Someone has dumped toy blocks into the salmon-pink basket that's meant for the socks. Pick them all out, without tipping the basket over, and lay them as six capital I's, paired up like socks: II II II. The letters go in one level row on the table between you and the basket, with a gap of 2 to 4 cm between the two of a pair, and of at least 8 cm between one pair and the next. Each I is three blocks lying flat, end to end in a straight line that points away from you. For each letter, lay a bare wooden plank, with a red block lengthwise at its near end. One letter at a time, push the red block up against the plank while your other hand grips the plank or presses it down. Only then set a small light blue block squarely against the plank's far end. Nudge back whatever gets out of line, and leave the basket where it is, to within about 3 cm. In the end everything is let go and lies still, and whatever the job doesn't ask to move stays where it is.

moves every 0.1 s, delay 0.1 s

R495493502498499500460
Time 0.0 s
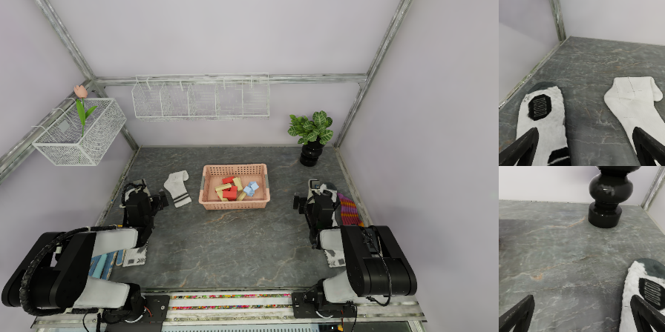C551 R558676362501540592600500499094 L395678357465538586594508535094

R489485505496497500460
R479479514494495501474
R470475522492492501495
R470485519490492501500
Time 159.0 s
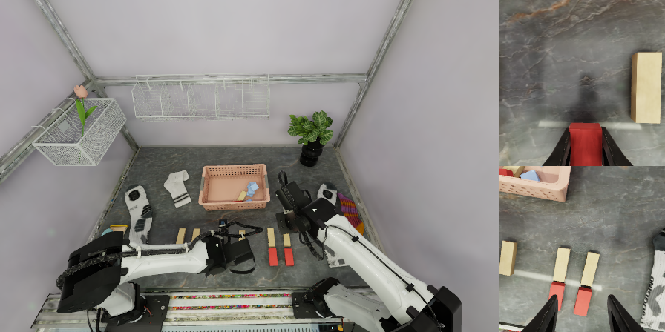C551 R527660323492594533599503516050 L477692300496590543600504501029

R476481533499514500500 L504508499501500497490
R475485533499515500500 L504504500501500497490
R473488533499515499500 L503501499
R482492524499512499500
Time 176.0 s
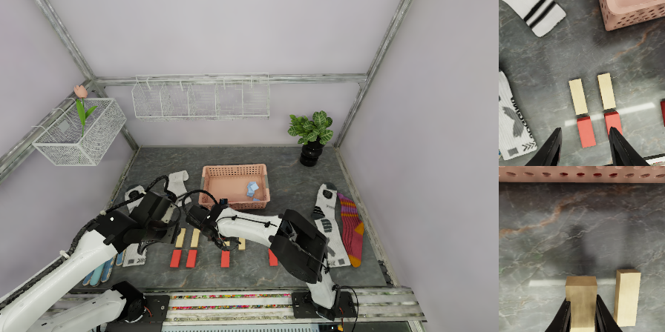C551 R474687322504596528600496499024 L433665310508592537598500478048

R494503501499500506490
R495503502499500505490
R497506501498500504490
R498508500498500504490
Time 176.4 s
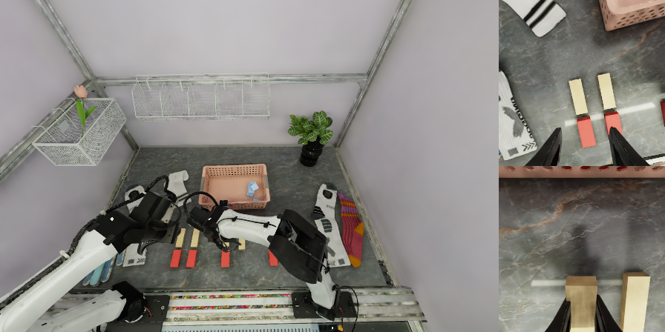C551 R473688323502596529600499499024 L433665310508592537598500478048

R499509500498500503490
R500508500498500503490
R499505500498500503490
R499504500497500502490
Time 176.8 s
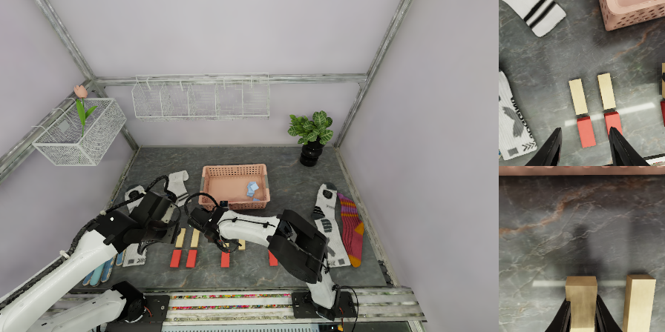C551 R473690323501596529600500499024 L433665310508592537598500478048

R500503500497500502490
R500503500497500502490
R500503500498500502490
R500503500
R500503500
R500503500
R500503500
R500503500
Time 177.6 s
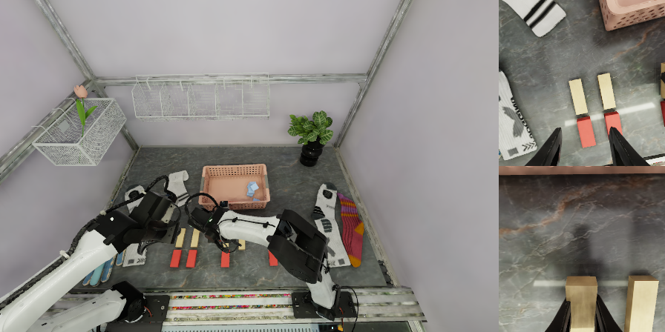C551 R473690323500596529600501499024 L433665310508592537598500478048

R500502499
R501502499
R501502499498500501521
R501502499498500501521
R501502500498500501518
R501502500
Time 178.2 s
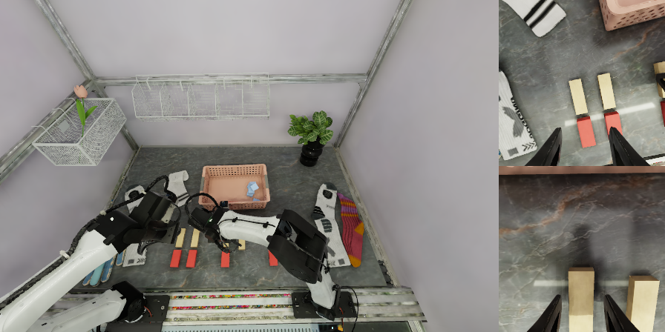C551 R473690323500596529600501499043 L433665310508592537598500478048

R501502500
hold
R500494499
R499485498
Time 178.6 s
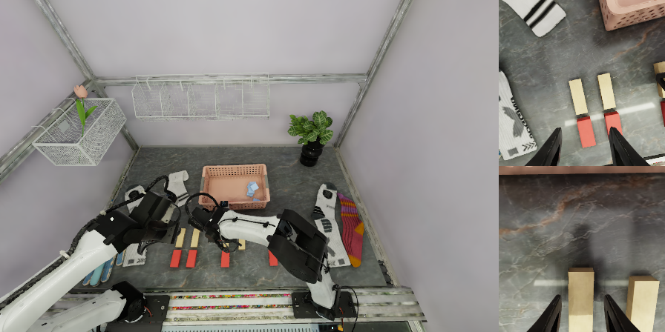C551 R473690323499596528600501499043 L433665310508592537598500478048

R499477496
R497469496
R498464496500499502500
R500460494501498502500
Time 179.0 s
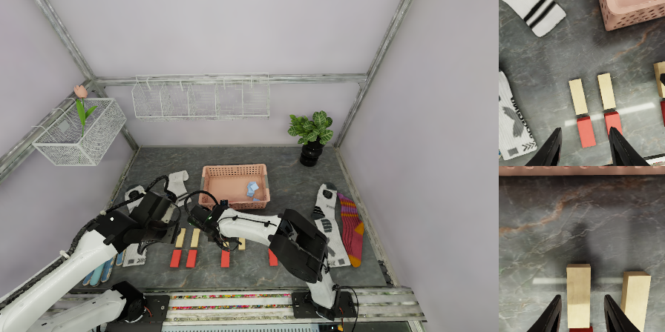C551 R473688322501596527600499498043 L433665310508592537598500478048

R505461489502493502460
R508463484503487502460
R512467478505481502479
R517473474506477500500
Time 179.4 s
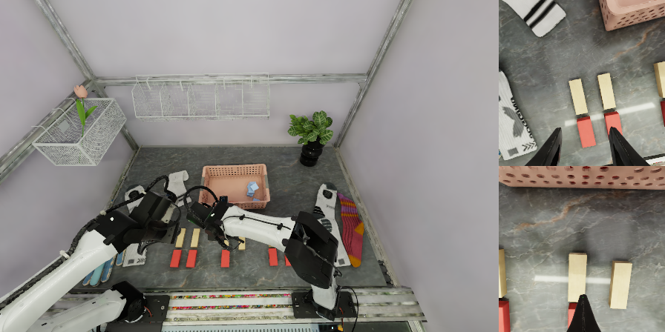C551 R475678320497596528600502505000 L433665310508592537598500478048

R518480474508474500500
R516483477510473501500
R515486481511473501500
R513486483512473501500
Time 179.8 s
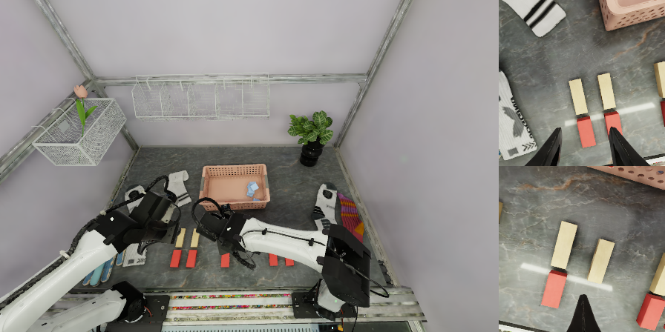C551 R483673310492595530596499529000 L433665310508592537598500478048

R513489485513473502500
R514492485513473502500
R515495485514473501500 L510502504499498500500
R513496486514473501500 L521504508497496500500
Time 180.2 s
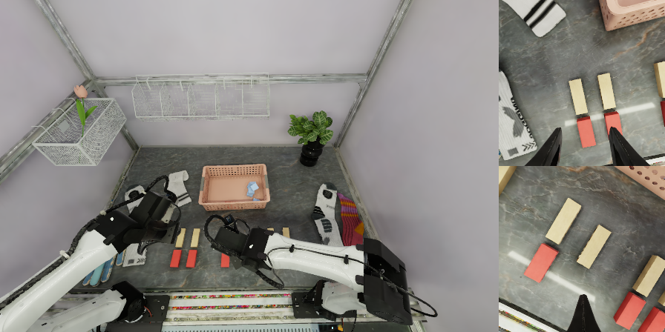C551 R490672302483592535585495553000 L433665310508592537598500478048

R509499489514475502500 L533508512497494500500
R507500491513477502500 L540509513498492499500
R502499494512481502500 L535508513500491499500
R499499494511482502500 L535508512501490499500
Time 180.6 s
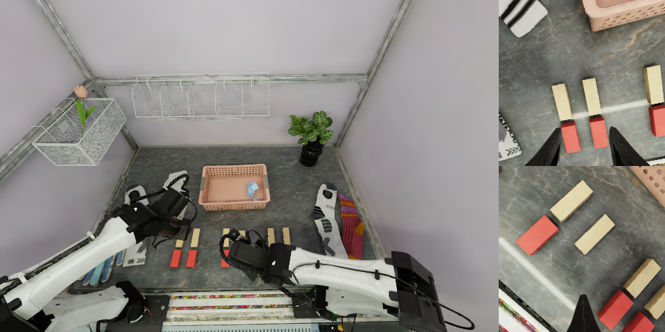C551 R496675297475589539569488571000 L443668312507595532598500480048

R497500495511483503500 L537509511501489499500
R497502494511483503500 L539511509501490499500
R493501494511483503500 L540513507501490499500
R488500495512482504500 L539514505502489499500
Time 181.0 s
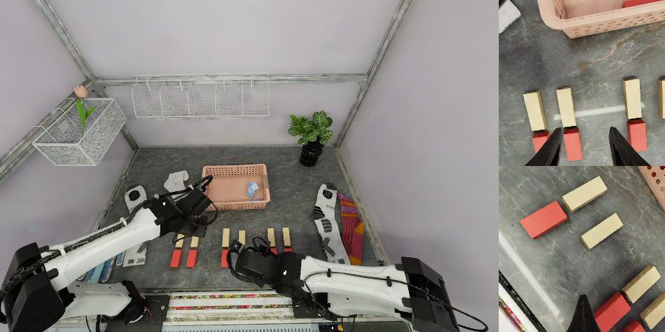C551 R499677294470587540558483580000 L454671315505595530599499485048

R486499496511483504500 L538514503502490499500
R476500494512482505500 L538515501502490500500
R465499493512480505500 L537516499503490500500
R466497494510484505500 L527513499503492500500
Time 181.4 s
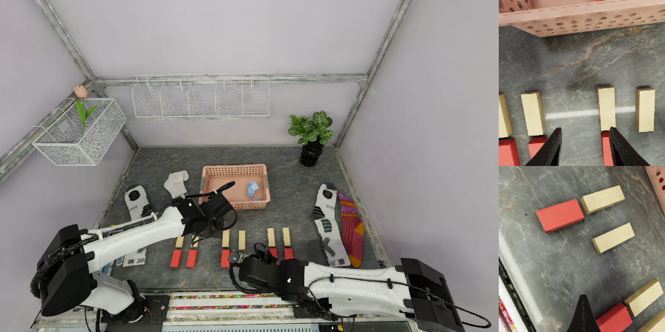C551 R497681290463583541540474588000 L469676315504595530600498492048

R462498496508488505500 L520512498503493500500
R460496497506491506500 L514510498503493501500
R457496496505492506500 L514510498503494501500
R461489498504494508500 L511509497502496502500
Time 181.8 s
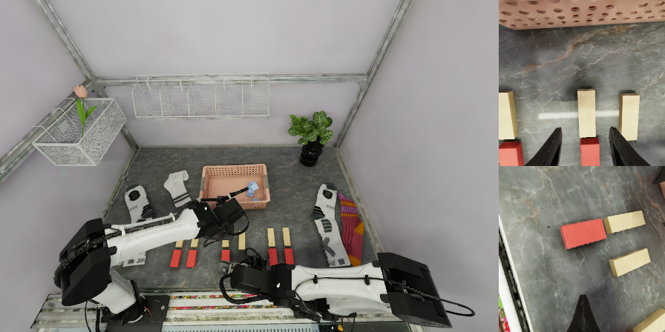C551 R489685288459582540528469591000 L476680315503595531600498497048

R462486498504496510500 L503508497501497502500
R467488498503497509500 L498506498501497503500
R470491497502497507500 L496506498501498503500
R473491498502497507500 L495506497501498504500
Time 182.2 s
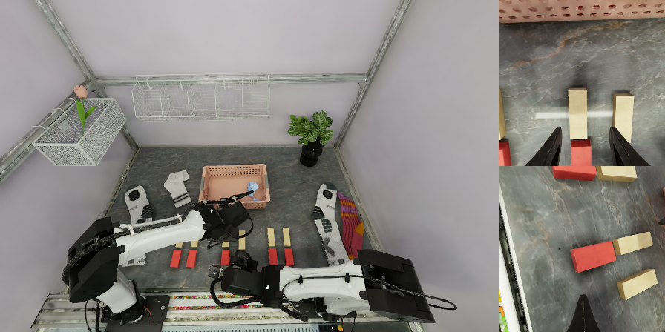C551 R483685287456580540524468591000 L479682314503595530600497499048

R475490498502498507500 L494507497501499504500
R478490498502498507500 L494507497501499504500
R483491498501499506500 L494507496501499504500
R488493499501499505500 L494507496501499504500
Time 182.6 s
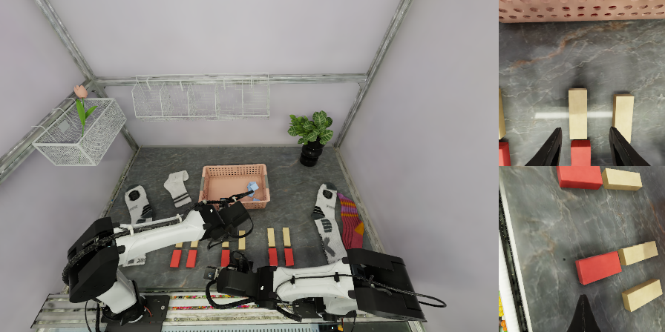C551 R479686287455580540523467592000 L479681314503595531600497499048

R491495498501499504500 L494507496501499504500
R492495498501499504500 L494507496501499504500
R492495498501499503500 L494507496501500504500
R493495498501499503500 L494507496500500504500
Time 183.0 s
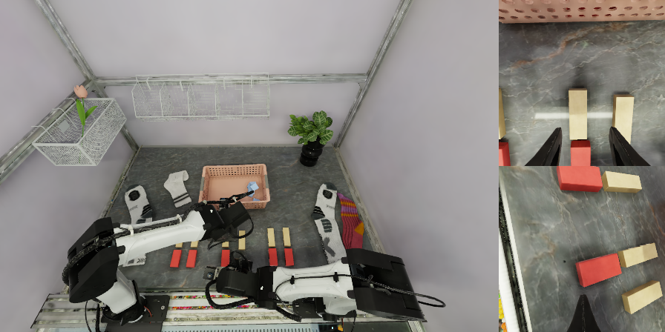C551 R479686287454579540523467592000 L479681314503595531600497500048

R493495499501499503500 L494507497500500504500
R493495498501500503500 L494507497500500504500
R493495498501500503500 L494507497500500504500
R493495498501500503500 L494507497500500504500
R493495499501500503500 L494507497500500504500
R493495499501500503500 L494506497499500503500
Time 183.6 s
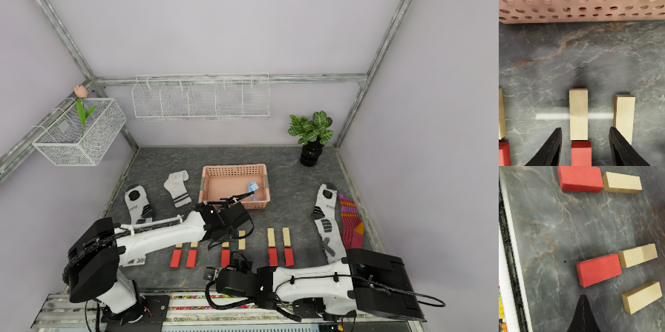C551 R479686287454579540522467592000 L479682314502595532600498500048

R493496499501500503500 L496504497
R493495499501500503500 L498502498
R493495499501500503500 L498501499
R493495499501500503500 L498501499
R493495499501500503500 L498501499
R493495499501500503500 L498501499
R493495499500500503500 L498501499
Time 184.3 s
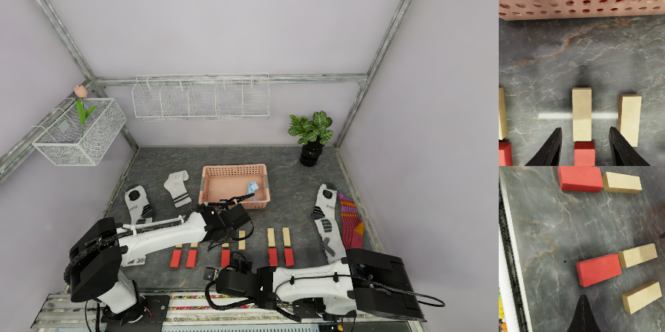C551 R478686287454579540522466592000 L478683314500595532600500499048

R494496500500500503500 L498501499
R494496500 L498501499
R495496500
R496497500
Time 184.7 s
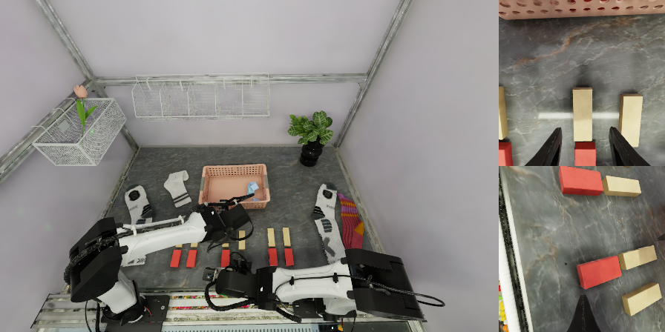C551 R478686286453579540522466591000 L478683314500595531600500499048

R496497500
R496497500
R496497500
R496497500
R497497500
R497497500
R497497500
R497497500
R497497500
R493506499 L498508499
R491513499 L496515499500499500500
R492514499 L497516499
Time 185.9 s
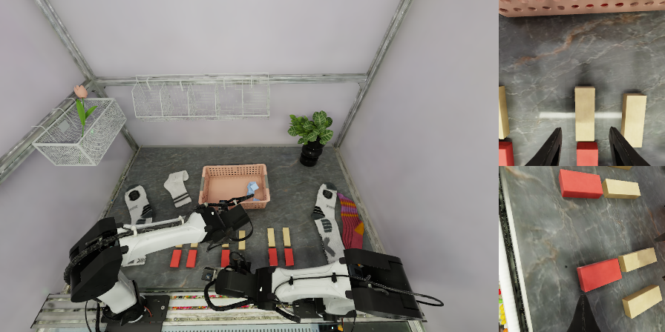C551 R477686286452578540523466591000 L477684313499595531600501499048

R494512499 L502514502
R495508499 L506512505502499497500
R497509499 L506511506502500497500
R499510500 L506511505502500497500
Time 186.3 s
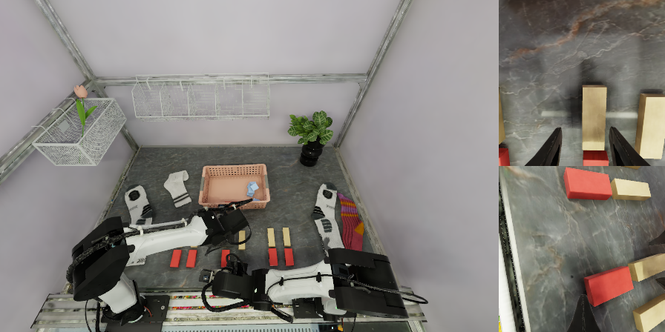C551 R474690286452578540522467592000 L475690312497595530600503500048

R501509500 L506507505502500497500
R503507500 L507506506502500498500
R504506500 L508505507
R505506500 L508506508
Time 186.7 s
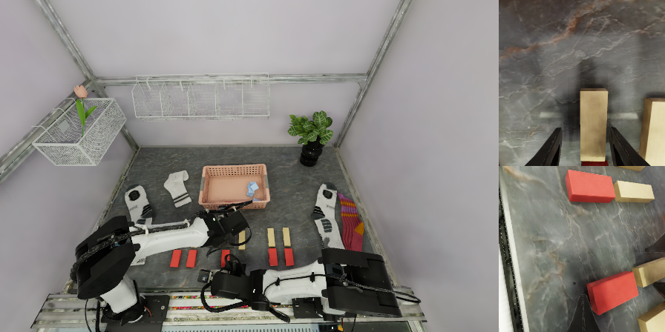C551 R473691286451577540523467592000 L475693312498595530600502500048

R506506500 L508504508
R507507500 L508501508502500497500
R507507499 L507499508502500497500
R507507499 L506499507502500498500
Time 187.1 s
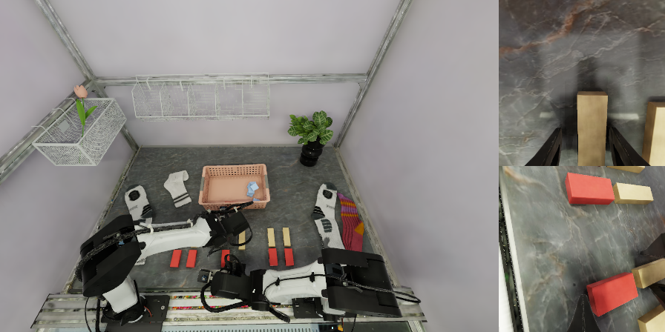C551 R472691286450577540523467592000 L476694312497595530600503500048

R507507500 L506499506
R507507500 L505499506
R507507500 L505499506
R507507500 L505499506
R507507499 L505499506
R507507499 L505499506
R505505500 L505499506
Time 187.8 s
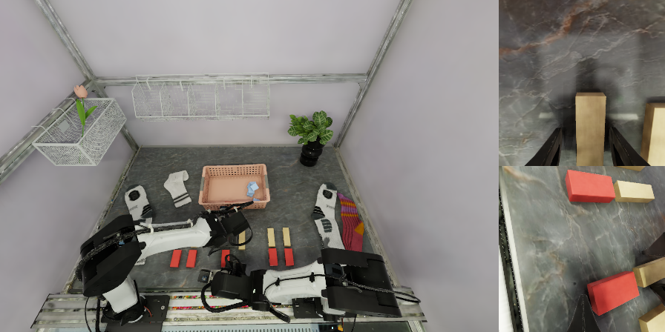C551 R473691286451577540523467592000 L476694313498595530600502500048

R504503500 L504499505
R504503500 L503499504
R503503500 L501499502
R503503500
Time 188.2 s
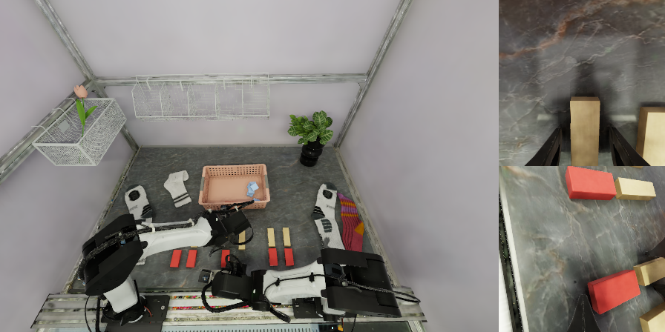C551 R473692286451577540523467592000 L477694314499595531600501500048

R503503500
R503503500
R503503500
R503503500
R503502500
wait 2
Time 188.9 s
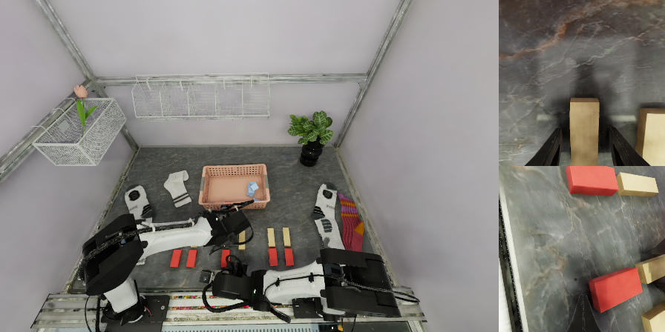C551 R474693286452578540523467592000 L477694314499595531600501501048

hold
hold
L500499500500500500460
L500499500500500500460
L500499500500500500472
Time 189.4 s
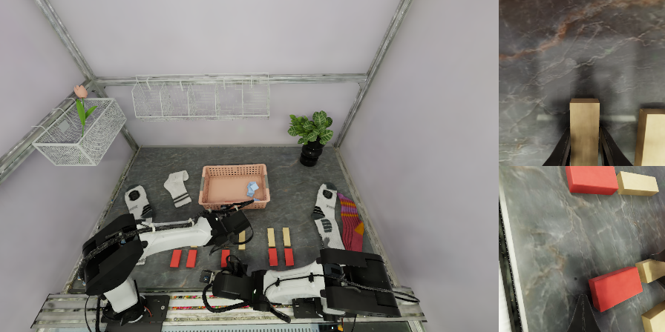C551 R474693286452578540523467592000 L477694314499595531600501501028

L500499500500500500478
L500499500500500500478
L500499500500500500478
L502498501
L504498503500501500490
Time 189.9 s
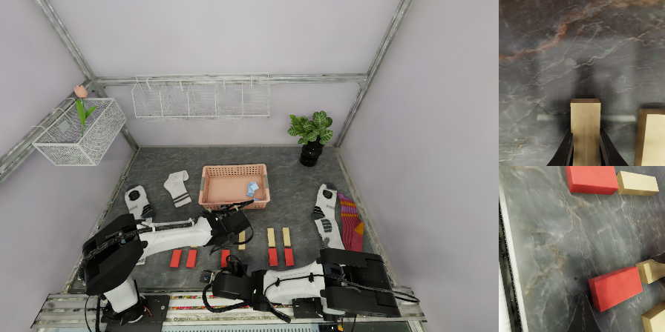C551 R474693286452578540523467592000 L477694314499595531600501501024

L503498502
hold
L498502499
L498502498
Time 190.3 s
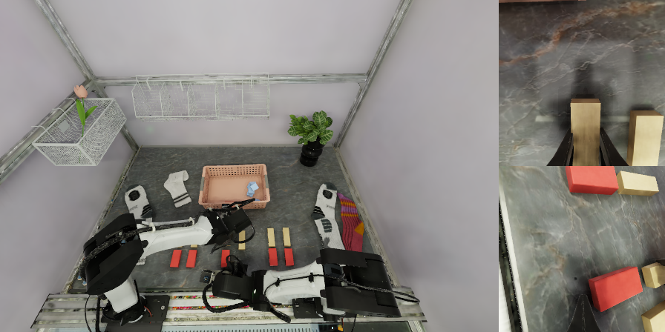C551 R474693286452578540523467592000 L479693315500595532600500500024

L498502498
L498502498
L498502498
L498502498
L499502499
L499502499
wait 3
R500499505 L500501499
R500500510 L500503500
R499500510 L500503500
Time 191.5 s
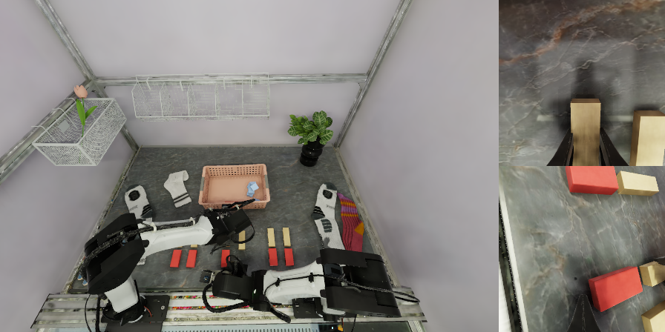C551 R474693286452578540523467591000 L478694315499595532600501500024

R498500511 L500503500
R497500509 L500502500
R497500509
R497500506
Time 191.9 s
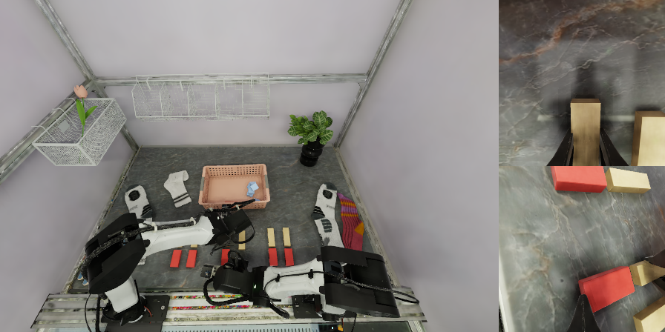C551 R475692289453578542525466591000 L478694315499595531600501500024

R496501506499497500500
R496501506499497501500
R496501508
R496501505
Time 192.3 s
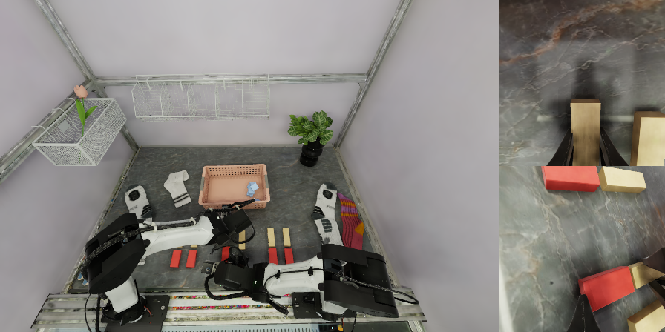C551 R475692292453578541525467591000 L478694315499595532600501500024

R496501502500497500500 L499502499
R497502501 L499502497
R497502501 L499502497
R497502501 L499501497
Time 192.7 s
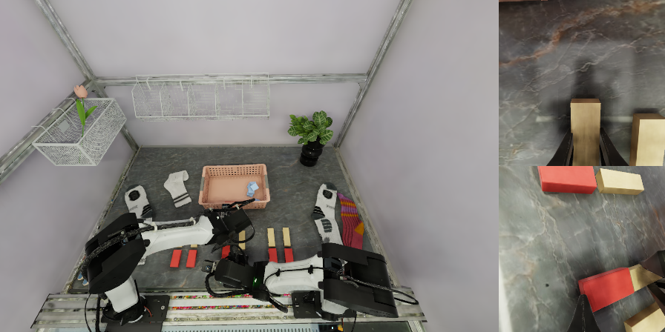C551 R474692293452577541524467591000 L479694315500595532600500500024

R497502501 L499501497
R497502501 L499501497
R497502501 L499501497
R497502501 L499501497
R498502501 L499501497
R498502501 L499501498
